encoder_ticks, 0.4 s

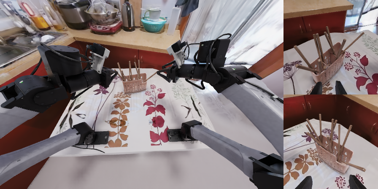R joints 11 51 56 -32 -35 -17, 257 -122 308, 58 72 -39, 77 -63 -1, 52. L joints -37 44 52 -30 -2 -1, 241 115 306, 76 -52 -39, -56 -83 0, 20. Camera -74 -2 563, 58 -4 -82, -4 -100 3
2178,2633,2681,1680,1650,1852,52,1627,2548,2634,1710,2025,2032,20

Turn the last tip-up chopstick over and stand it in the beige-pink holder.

done
